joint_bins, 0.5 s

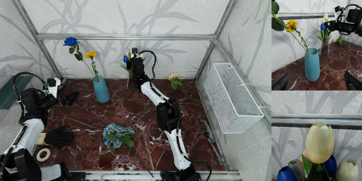R joints 26 136 123 16 17 -1, 652 -43 311, 99 16 3, 16 -99 -1, 3. L joints 19 73 49 13 58 8, 378 282 299, 76 -64 -10, -65 -76 2, 95. Camera -115 -63 885, 64 0 -77, 0 -100 0

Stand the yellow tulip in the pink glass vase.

128 127 93 156 131 133 0 128 128 128 128 128 128 255
